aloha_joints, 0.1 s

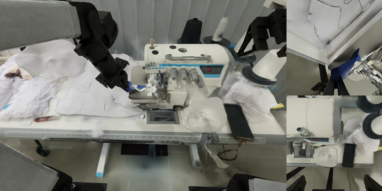R joints -12 77 99 -84 -6 -11, 274 -269 307, 47 1 -88, 1 -100 -1, 93. L joints -16 94 80 -64 19 -66, 308 83 153, 10 -36 -93, 72 -62 32, 9. Camera -9 4 468, 66 3 -75, 3 -100 -2
[-0.280, 1.632, 1.391, -1.122, 0.330, -1.143, 0.09, -0.205, 1.336, 1.720, -1.472, -0.109, -0.193, 1.00]

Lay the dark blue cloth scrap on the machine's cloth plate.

[-0.295, 1.687, 1.407, -1.186, 0.304, -1.110, 0.04, -0.205, 1.336, 1.720, -1.472, -0.109, -0.193, 1.00]
